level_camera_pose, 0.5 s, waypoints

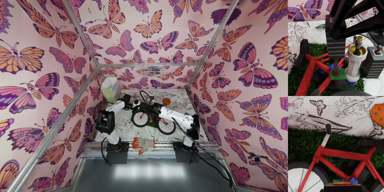R 58 646 390, 9 72 68, 100 -4 -9, 36. L -31 684 402, 96 25 -14, -15 0 -99, 41. Camera 883, -1 77 64, 100 2 0
R514662348509572568600496491036 L492671350596525486485500401041

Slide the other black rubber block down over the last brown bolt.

R515664348507572569600499491000 L492671350596524486485500401040
